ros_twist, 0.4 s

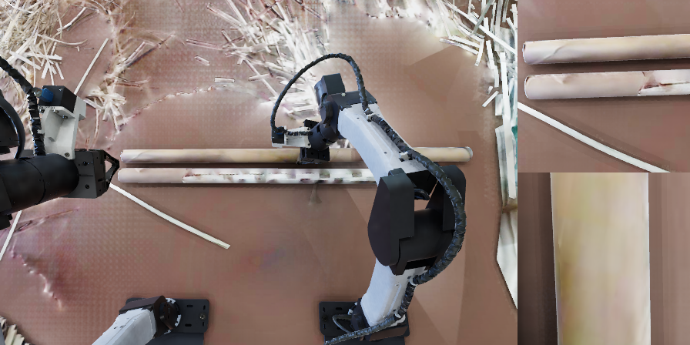R 400 -96 33, -3 36 -93, 100 -2 -3, 48. L 277 268 300, 46 -1 -89, -3 -100 0, 45. Camera 137 -8 713, 29 3 -96, 1 -100 -3

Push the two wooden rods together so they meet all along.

right_twist: {linear: {x: -0.017, y: -0.062, z: 0.053}, angular: {x: -0.09, y: 0.00, z: -0.30}}
right_gripper: {position: 0.048}
left_twist: {linear: {x: 0.005, y: -0.005, z: -0.082}, angular: {x: 0.01, y: 0.19, z: 0.01}}
left_gripper: {position: 0.045}
